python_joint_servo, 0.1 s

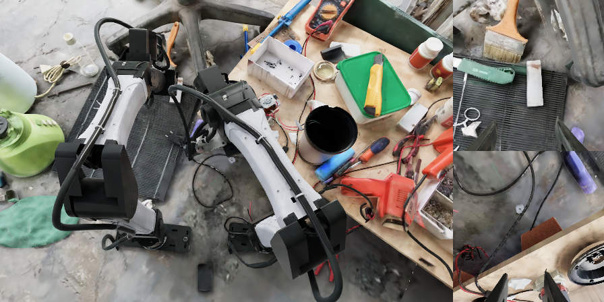R joints 33 79 73 -79 9 -85, 225 -60 169, 16 -9 -98, 91 41 11, 34. L joints 4 93 70 -37 2 4, 403 143 129, 49 -4 -87, -8 -100 0, 57. Camera -43 -43 842, 33 0 -94, 3 -100 1
right.servo_j([0.574, 1.381, 1.273, -1.375, 0.165, -1.487])
right.gripper.move(0.034)
left.servo_j([0.071, 1.632, 1.223, -0.654, 0.043, 0.062])
left.gripper.move(0.057)

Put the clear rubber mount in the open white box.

right.servo_j([0.651, 1.421, 1.230, -1.338, 0.244, -1.638])
left.servo_j([0.044, 1.686, 1.187, -0.576, 0.019, 0.024])
left.gripper.move(0.056)
